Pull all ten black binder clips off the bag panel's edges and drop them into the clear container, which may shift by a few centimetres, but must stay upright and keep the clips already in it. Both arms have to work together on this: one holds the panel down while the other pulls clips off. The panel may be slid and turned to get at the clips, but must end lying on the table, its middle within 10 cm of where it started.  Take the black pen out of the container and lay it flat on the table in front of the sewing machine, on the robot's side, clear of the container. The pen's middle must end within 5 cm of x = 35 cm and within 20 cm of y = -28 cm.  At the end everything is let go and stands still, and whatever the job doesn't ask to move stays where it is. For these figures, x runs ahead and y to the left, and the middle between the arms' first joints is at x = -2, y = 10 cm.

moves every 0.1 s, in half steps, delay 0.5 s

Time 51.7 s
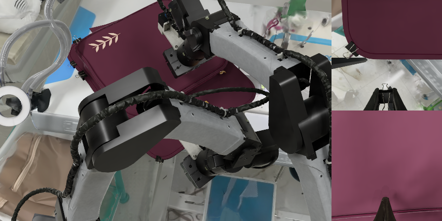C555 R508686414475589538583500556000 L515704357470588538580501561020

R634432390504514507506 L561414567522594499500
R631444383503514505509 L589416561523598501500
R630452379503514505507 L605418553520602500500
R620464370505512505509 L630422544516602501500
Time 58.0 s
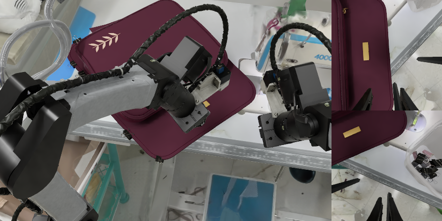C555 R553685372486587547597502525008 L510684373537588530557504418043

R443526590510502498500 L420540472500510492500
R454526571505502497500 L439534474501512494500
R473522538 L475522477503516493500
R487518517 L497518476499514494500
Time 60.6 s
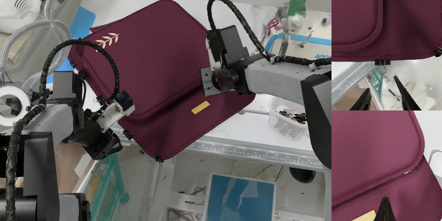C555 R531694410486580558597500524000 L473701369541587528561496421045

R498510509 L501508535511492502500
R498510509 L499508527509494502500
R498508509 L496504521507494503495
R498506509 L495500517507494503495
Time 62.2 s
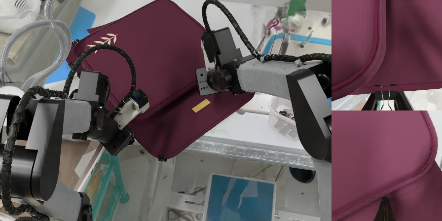C555 R528699416486580558597500524000 L480707375538587531566498425024

R501500555498494500500 L572488524508434500500
R497500552498492500500 L575488535508430498500
R495504544496492501500 L570488540507430496500
R495510536494494499500 L563484546509432496500
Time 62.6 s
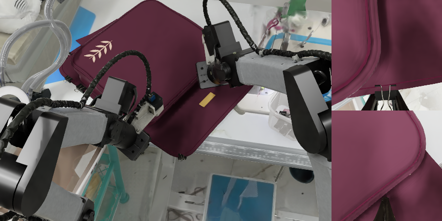C555 R530699422488580559598499522000 L491707371534588534574498433024

R496514528492494500500 L551480547510438498500
R496516521491494498500 L540482543510444498500
R500518508489494498500 L523486534508456500500
R502520500489494498500 L512488526506466501500
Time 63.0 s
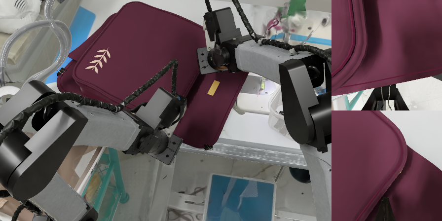C555 R530698433487578561598499522000 L505708370523588540587499452024

R516498490489496498500 L500490520507476503500
R531476483491496498500 L496488519507484503500
R537454470491494494500 L495490517507490505500
R536430456492492491500 L495488517507492505500
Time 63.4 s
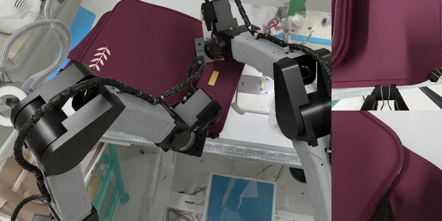C555 R528697440487577562598499522000 L515707375514588546596498473024

R501414449492484491500 L499488516507494505500
R468408447491478494500 L497490517507494505500
R440430456487472497500 L499490515507496503500
R411452455483466497500 L498494509504496501500
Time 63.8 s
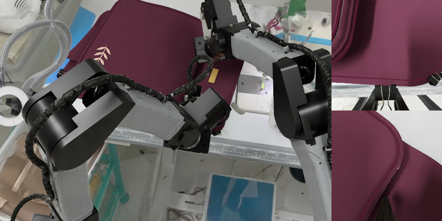C555 R530698439487580558597499523000 L515707375511588547598498480024

R407484456479466498500
R417526456473470498500
R456566458470478494500
R490578461474486493500
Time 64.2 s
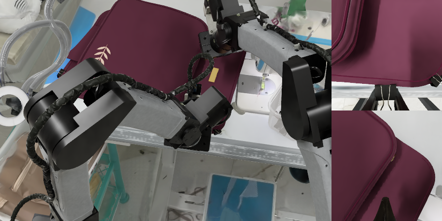C555 R529687435487582556596496528000 L515706377509587549598500483024

R507566466481492496500
R509552476489496498500
R507538484494496499500
R502522491
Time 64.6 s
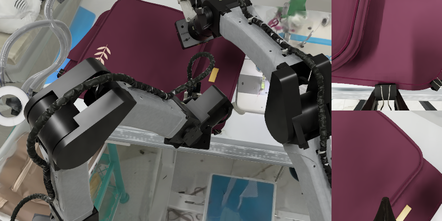C555 R513682433478583551591498542000 L515705377508586550599500484024

R504522489
R507528484
R507528484494496499500
R508526482494496499500
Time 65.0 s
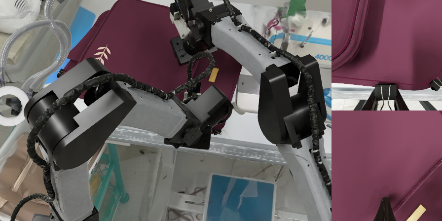C555 R513692430479587545590499544000 L515705377508586550599500484024

R508526482491496498500 L501500494
R510526479489496498500 L500500490
R510526479489496496500 L498498480
R510526478489496496500 L494498471
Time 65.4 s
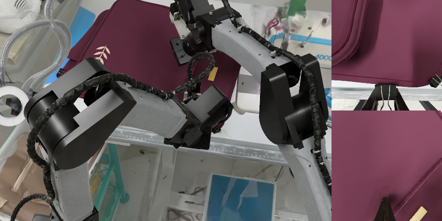C555 R512692431478585547590499544000 L515705377508586550599500484024

R510526479489496496500 L489496459
R508524480489496498500 L482494455
R508524480489498496500 L481490457
R508524480489500496500 L478490464
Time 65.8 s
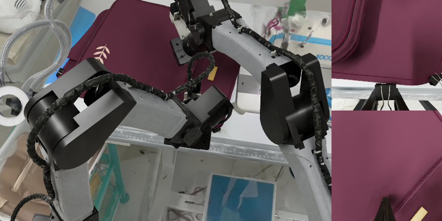C555 R512692431478585548590499544000 L515705377508586550599500484024

R506520482491500496500 L479494478505496503500
R506520482491500496500 L479496488505496503500
R507518484491500496500 L481498496505496503500
R507518484491500496500 L481498498
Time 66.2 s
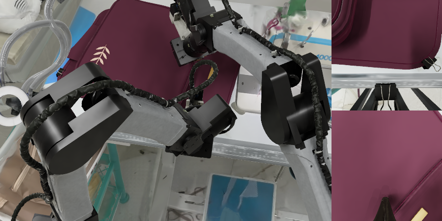C555 R512692431476584548589499545000 L516705370510587548598499482024

R505518485491500496500 L481498498
R505516487491500498500 L483498497
R505516487491500498500 L487496499
R503516487493500497500 L494496501
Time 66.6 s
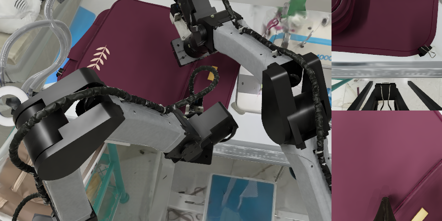C555 R512692431476584548589499545000 L516705368510587549598499482024

R503514487493500497500
R504514489493500497500
R504514489493500497500
R504514489493500497500
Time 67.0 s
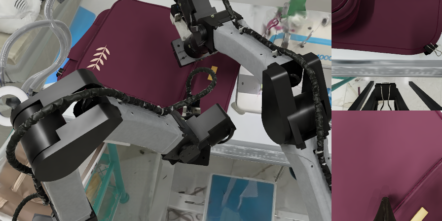C555 R513692430476585547589500545000 L514705367508586550599500483024

R502514489493500497500
R502514489493500497500
R502514489493500497500
R502514489493500497500
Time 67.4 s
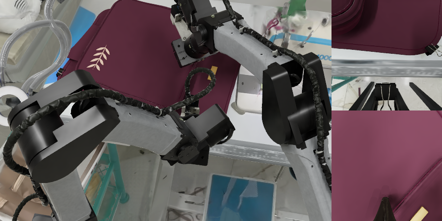C555 R513693430476585547589500545000 L513704367508586550599501484024

R502514489493500497500
R502514489493500497500
R502514491493500497500
R502514491493500497500
R502494489493500497500
R502474491495500497500
R500450492
R498428500
R502398502509502506500
R510370500521504510500
R531366471523506513500
R540348457530508516500
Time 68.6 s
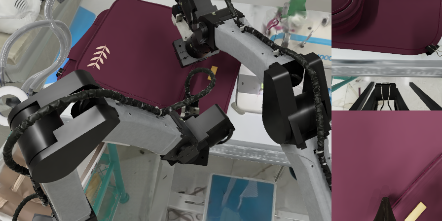C555 R516693426480590540589500545000 L513704367508586550599501484024

R552340448539512520500 L501488514503506495500
R556344454546514523500 L501478526506512491500
R561368440544516523506 L512458538510524488500
R562386434543518522506 L524442548513532483500
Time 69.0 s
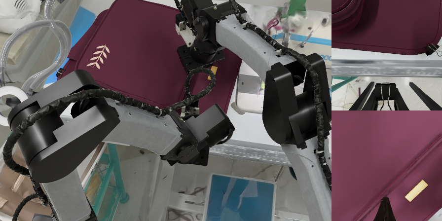C555 R520693416485595527589501545000 L513704367508586550599501484024

R562398426543518520509 L551430548513544485500
R563404419543518518507 L571422544512552489500
R560408418545520517509 L600410540513560493500
R561416413544520513506 L623398540513564495500
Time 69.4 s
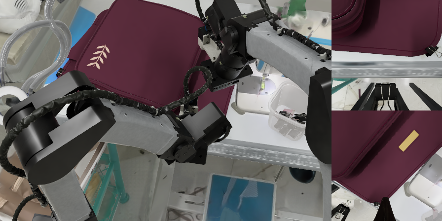C555 R534683393486596526591503541000 L512702370511585552598499481024

R557424410541522510509 L637406528511564504500
R556432408538522506506 L641426519507566513500
R552440417535522503509 L647444508505564522500
R547446423531522502506 L649454499503564524500
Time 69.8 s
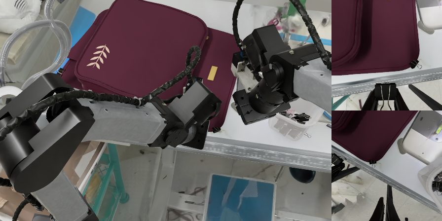C555 R548678368485595528594504535009 L519692377527580553592494462024

R537450441529520502509 L644468496503560524500
R529454455527518501506 L636480496501556524500
R518456488527516502500 L618506496497550525500
R508458517528514504500 L605522494495548526500
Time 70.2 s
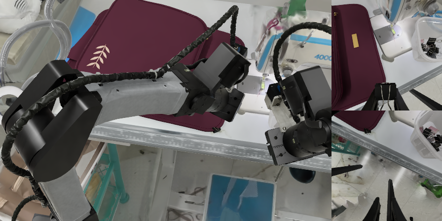C555 R559674345487592536596503528021 L542675384542576550577499437024

R502458536528512506500 L578550490490542522500
R495454544530510508500 L559566488486538519500
R491450547533508509500 L527582484481530516500
R490450549533508511500 L513588485480524510500
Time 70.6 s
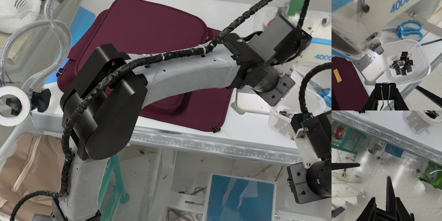C555 R564673330490592538597500525029 L566667386547578541558508419024

R488450548533506511500 L505562487485518505500
R485454544529504510500 L505540495490512502500
R485464538522502510500 L506526501494508499500
R487476527514500507500 L506524501494506499500
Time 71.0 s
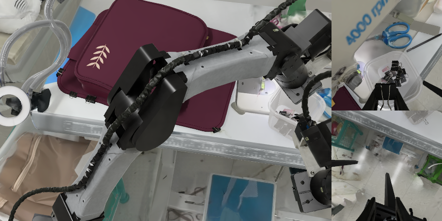C555 R566674328494593536598498522029 L577675386546584530542509410024

R491488516509500504500 L506524501494504499500
R493494508 L506524501494504499500
R496498503 L507522503
L507514503
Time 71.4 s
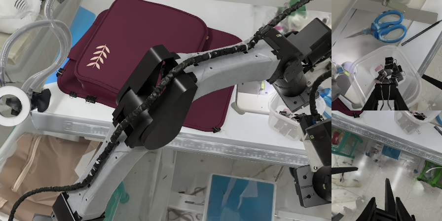C555 R565669332492588546598499519029 L576679384545586524537506407024

L506502501
L506492501
L504490501
L502492502
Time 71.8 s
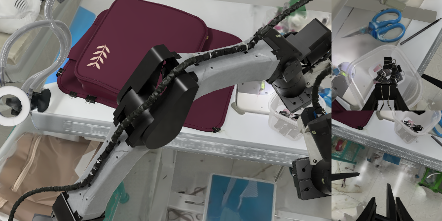C555 R564668335491586550598500518029 L576682384545587521536504407024

L502492502
L502492502
L500494502
L500494500
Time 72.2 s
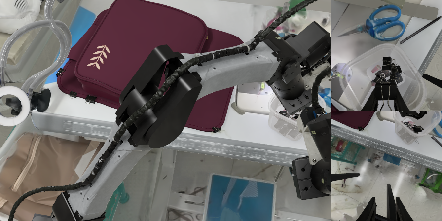C555 R564668335491586550598500519029 L577683384545587520535503406024

L500494500
L500494500
L505512503
L507530505
L509542506
L509558502
L502562500499498506516
L498554498497498507516
L495532495497500507511
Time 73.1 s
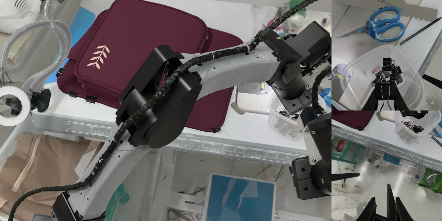C555 R564668335491586550598500519029 L578683384547586521535503406024

L495516495
L488492492
L483468489
L468434486505494503500
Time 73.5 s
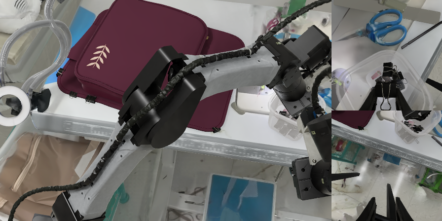C555 R564668334491586549598500519029 L579687385547586521535504406039

L457402482511490502500
R489514515498496500500 L423392486514484499495
R478526529498492500500 L392396494516480497495
R458548554498484500505 L359430509514474499490
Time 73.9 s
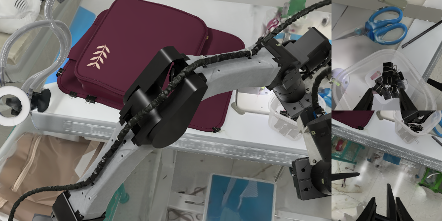C555 R564668334491586549598500519029 L579687385546586520535503406039

R442568572498478500505 L345454533512470498490
R427578589498472502505 L334478564509464496490
R418574603503470505500 L331490579507464496490
R409572613506468509505 L335500592504466497490
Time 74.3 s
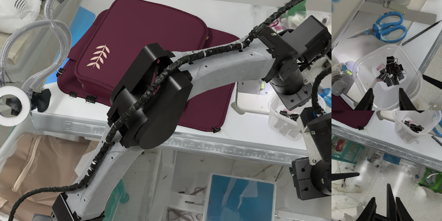C555 R564668336491586549598500519029 L571674382546585526538508408035

R406570616508468511500 L341508599500470498490
R409564611510468510500 L349518606496474499492
R413554610510468510500 L354530604490476500494
R419534603513472512500 L370540601485480499495
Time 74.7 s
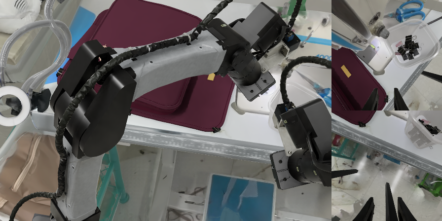C555 R556681346490590542596498528036 L544669390541584537554510416020

R429524591513476512500 L383552602482482500500
R451512557510482510500 L399558595477486499500
R470504531508486509500 L409558584477488499500
R481498514506490507500 L430556566479492498500
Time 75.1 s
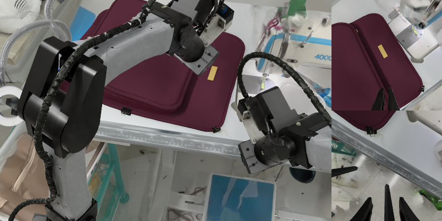C555 R546696360487592536592498540039 L516670410532584544571510430004

R486500509503492505500 L445556548479494498500
R489502504501494506500 L473556518484500499500
R491502504499494504500 L491554498487502499500
R492504502499496504500 L504550481489504498500
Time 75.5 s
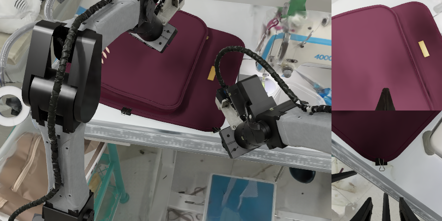C555 R538699370481590539589498546039 L495678430527586543580505440000

R494504501 L506552480491504498500
R496502501 L506552480492504500500
L506548482494502499500
L507542484494502499500
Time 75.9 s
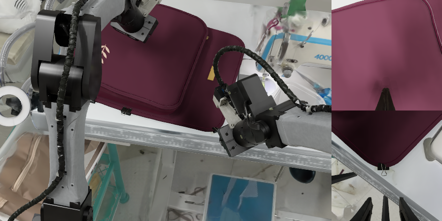C555 R537699371479589540588499548039 L488684438525589539582502443000

L505542483492502500500
L504538481492502500500
L504538479490502502500
L503538477490502502500
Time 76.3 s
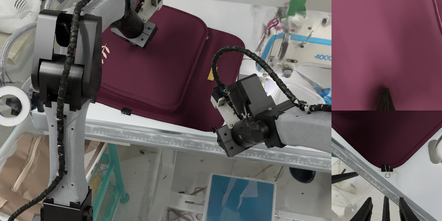C555 R536699371477589539587500550039 L488688437526588539582501442000

L501536477490502502500
L501536477490500502500
L501536477488500502500
L499532478488500502500
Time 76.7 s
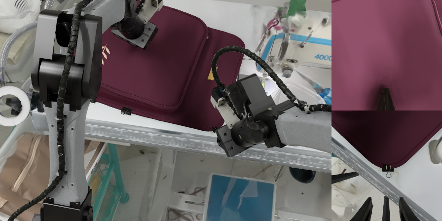C555 R536699371477589539587500550039 L488688437527588540582501442000

L497528478488500502500
L497528478488500502500
L497526478488500502500
L498522480488500502500
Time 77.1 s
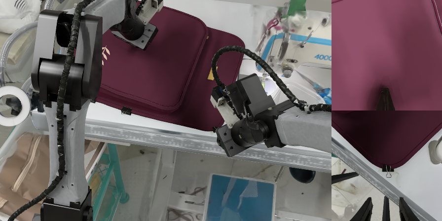C555 R536699371477589539587500550039 L488689437527587540582501442000

L498520482488500502500
L498520482488500502500
L498520482490500502500
L496520482490500502500
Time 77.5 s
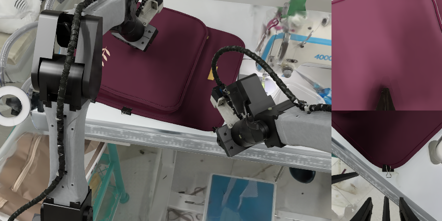C555 R536699371477589539587500550039 L488690437527587541582502442000

L498520482490500502500
L498518482490500502500
L498518482490500502500
L496518482490500502500
L496518482490500502500
L498518482490500502500
R496506511 L498518482490500502500
R490512522 L498518482490500502500
R485520536 L498518482490500502500
R483522545 L498518482490500502500
R483516545 L496518482490500502500
R482512543 L498518482490500502500
R487514533507500503500 L498518482490500502500
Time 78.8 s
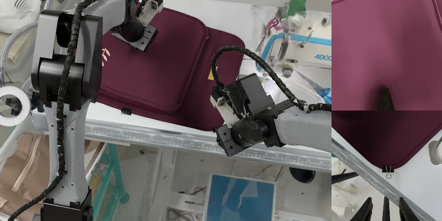C555 R536700372478590538587500550039 L488690437527587541582502442000

R491518524 L498518482490500502500
R495518513 L498518482490500502500
R499518506 L496518482490500502500
R502520502500500498495 L498518482490500502500
